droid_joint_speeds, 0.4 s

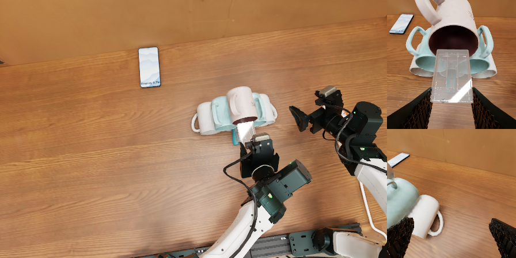R joints -11 90 45 10 -29 -19, 423 -254 157, 80 33 -50, 38 -92 -1, 96. L joints -59 104 72 -26 -44 -48, 316 -57 165, 79 3 -61, 3 -100 0, 47. Camera 225 124 957, 20 -3 -98, -15 -99 0

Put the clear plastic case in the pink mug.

[0.00, 0.00, 0.00, 0.00, 0.00, 0.00, 0.00, 0.06, 0.04, 0.05, 0.04, 0.03, 0.07, 0.98]
